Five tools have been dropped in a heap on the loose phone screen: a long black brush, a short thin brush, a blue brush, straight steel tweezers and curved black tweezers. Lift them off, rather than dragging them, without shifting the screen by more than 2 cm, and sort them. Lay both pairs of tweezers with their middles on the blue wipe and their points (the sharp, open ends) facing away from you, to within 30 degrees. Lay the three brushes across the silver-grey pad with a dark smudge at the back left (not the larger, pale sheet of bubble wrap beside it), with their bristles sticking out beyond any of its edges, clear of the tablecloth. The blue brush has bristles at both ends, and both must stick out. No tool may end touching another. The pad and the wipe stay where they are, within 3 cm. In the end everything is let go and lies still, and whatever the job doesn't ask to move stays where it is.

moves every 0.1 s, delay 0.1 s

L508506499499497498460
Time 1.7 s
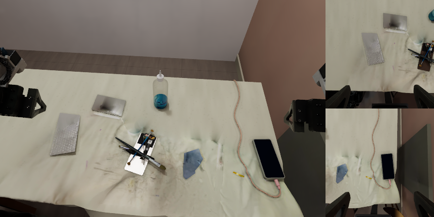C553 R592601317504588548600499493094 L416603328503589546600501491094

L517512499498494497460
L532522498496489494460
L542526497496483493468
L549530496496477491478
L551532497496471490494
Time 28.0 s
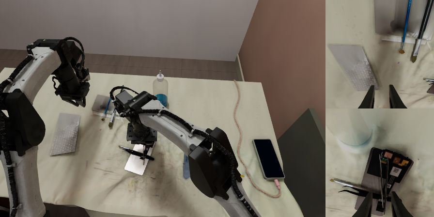C553 R485670336495600507600504501028 L426651367500600498599500489022

hold
R501510499499500498500
R503519498498500497500
R504522497497500496500
R503521497497500497500
R503515498498500497500
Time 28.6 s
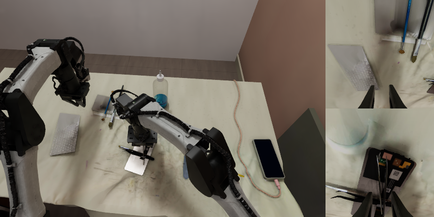C553 R486674336498600504600502501028 L426651367500600498599500489022

R502509499
R501504500
hold
hold
hold
R500500500500500500472
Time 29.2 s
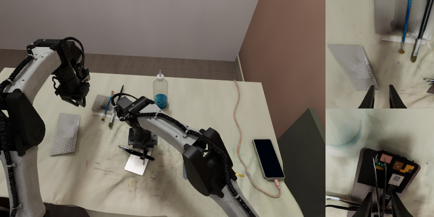C553 R487677335500600502600500501028 L426651367500600498599500489022

R500500500500500500472
R500500500500500500490
R500500500500500500493
R500500500500500500494
R500500500500500500495
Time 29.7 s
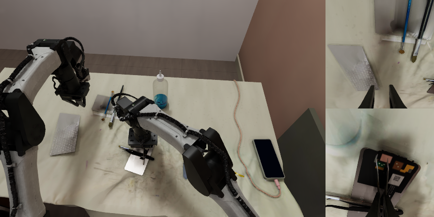C553 R487677335500600502600500501005 L426651367500600498599500489022

R499491501501500501495
R498482502503500503495
R499465504506500506495
R500448505509500508495
R522444503512502509495
R542444503514503509495
R559457502515503508495
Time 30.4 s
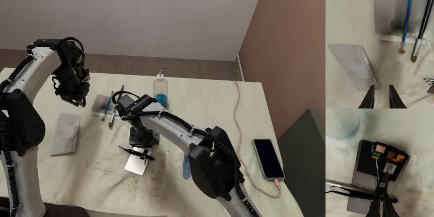C553 R491671332499600504600501501005 L425651367500600498599500489022

R565471511516504507495
R567484512516503505495
R566490510516502503495
R564492508516501502495
R562492508516500502495
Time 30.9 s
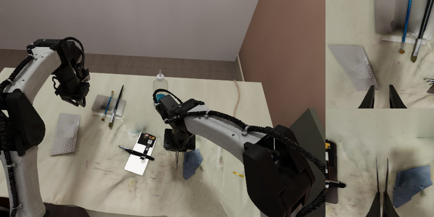C553 R520667328498600508600503492005 L425651367500600498599500489022

R546501509512499500495
R532511508507498498495
R515515508504497498495
R508518504501496497495
R506518503500497497495
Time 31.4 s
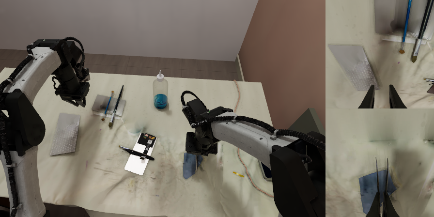C553 R536671327499599511599503489005 L425651367500600498599500489022

R506518501500498497495
R505510502502498498495
R505505503503498499495
R505504503503498499495
R505504503503498498495
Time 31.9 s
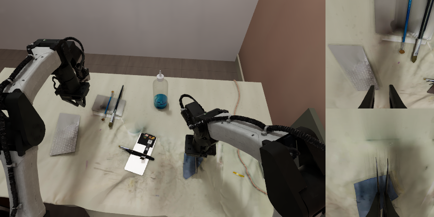C553 R536675327500600508600501490005 L425651367500600498599500489022

R505504502503498498495
R505504502503498498495
R505503503503499499495
R506503503503499499495
R506503503503499499495
R505503502503498499495
R504503502503498499495
R504503502503498498495
R505503502503499499495
R505503503503499499495
R505495504505499500515 L504501498501506498500
R503487506508499501515 L508502495501511497500
R504470508512499503512 L516505489502521495500
R504454511517499506500 L524505487504529492500
R518438508518498509500 L532503486507536490500
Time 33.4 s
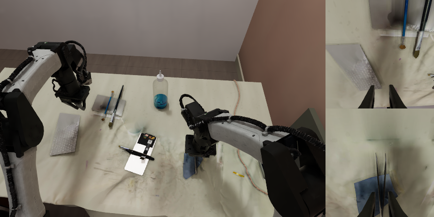C553 R536673327499599510600502491019 L426653363500600495598499479022

R532432504517498511500 L541503488509542487500
R548438494511497511500 L545505488510545486500
R553447484506495511500 L545506488511546485500
R552456476502492510500 L544507488512546485500
R547460472501490510500 L544507488513547485500
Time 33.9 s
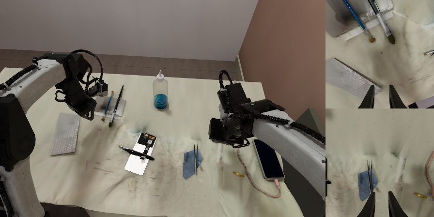C553 R552649331487595528598517488019 L436656354509600497576491435022

R536464475501490509500 L545506488514547485500
R527464480503490509500 L545506487515547485500
R517466486505490508500 L546505486516546485500
R512469489506491506500 L546505486516546484500
R504485492503492505500 L545506486517546484500
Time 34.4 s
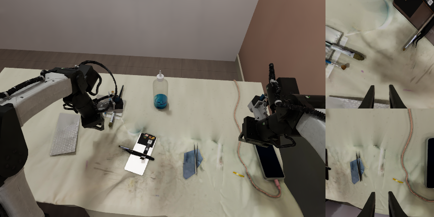C553 R569640325478595523596525490019 L449660347519598500529494405022

R500498497499493504500 L545507485517545485500
R497507499498495503500 L541511485515540486500
R498512502496496503500 L538513486513536487500
R499507502499497503500 L529516490507526489500
R499501501501498502500 L522519493503518492500
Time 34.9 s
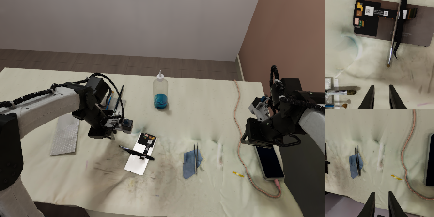C553 R570643323474595515596527492019 L460665340529596501481506402022

R499495501503498502500 L517517495500510493500
R499494501504498502500 L514521493496506495500
R499494501504498502500 L512520491495504495500
R499494501504498502500 L512517491495504495500
R499494501503498501500 L512512492496503495500
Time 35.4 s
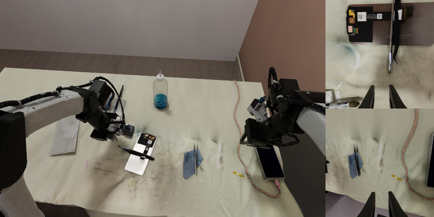C553 R570644323474595514596528492019 L461668340531595500472509404022

R500494501503498501500 L512511492496503495500
R500494501503499501500 L511511492496502495500
R500494501503499501500 L511511492496502495500
R499494501503499501500 L511511492496502495500
R499494501503499501500 L511511492496502495500
R500494501503499501500 L511511492496502495500
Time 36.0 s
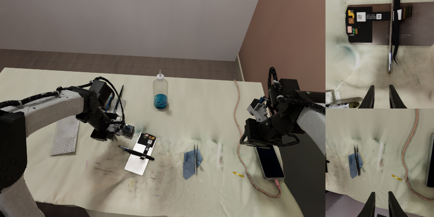C553 R570644323473595514596528493019 L462668340531595500472509405022

R500494501503499501500 L510510493496502496500
R500494501503499501500 L507506495498502497500
R500494501503499501500 L504502498
R499495501503499501500 L502500499
R499495501503499501500
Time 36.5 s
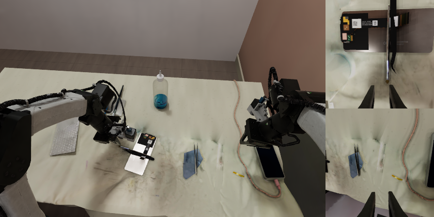C553 R570644323473595514596528493019 L464671338534594497470507405022

R499495501
R500495501
R500495501
R500495501
R500495501
R500495501
R500496501 L499509498497500501500
R500496501 L497518496495500502500
R500496501 L497522494493500503500
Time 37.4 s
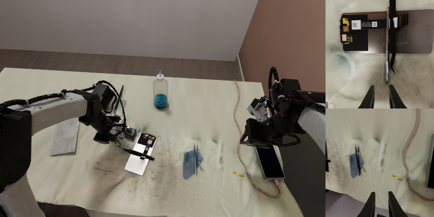C553 R569643323472595514595529494019 L464672338535594496470507405022

R500496501 L496522494493500503500
R500496501 L497515496495499502500
R500496501 L498509498497499502500
R500497501 L498506499
L498505499
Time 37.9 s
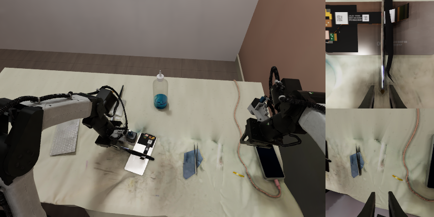C553 R569643323472595516595529494019 L464677336533594490470500405022

L498504499
L498504499
L498504499
L498504499
L498504498
L498504498
L498503499
L498503499
L498503499
L498503499
L498503499
L498502499
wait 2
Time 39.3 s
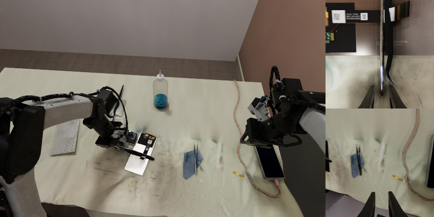C553 R569642323472595516595529495019 L464678336533594489470499405022

hold
L499500500500500500478
L500500500500500500478
L500500500500500500493
hold
hold
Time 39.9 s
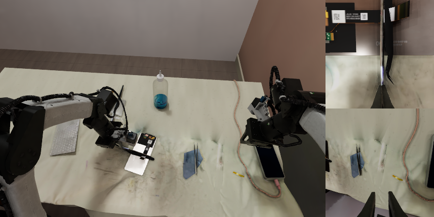C553 R569642323472595516595529495019 L464678336533594489470499405000

hold
R500500500500500500512 L500492502502500499515
R500500499500500500512 L501484504505500498515
R500500500500500500506 L500467507510499497511
L499450511514497496500
L482439512515489498500
